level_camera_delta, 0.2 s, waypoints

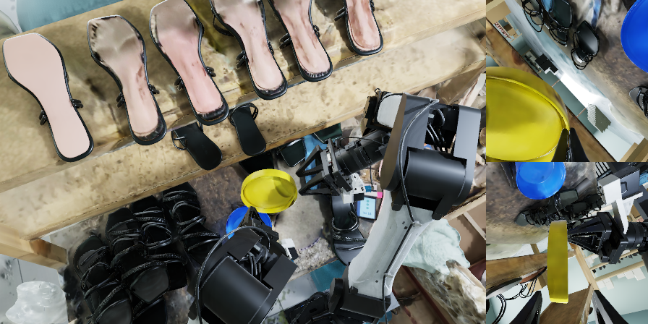R 127 764 270, -80 54 -25, -1 -42 -91, 52. L 21 845 226, 0 41 91, -58 74 -33, 4. Camera 1056, 0 92 38, 100 0 0

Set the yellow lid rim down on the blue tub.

R489505505505504500499 L500500500500500500496
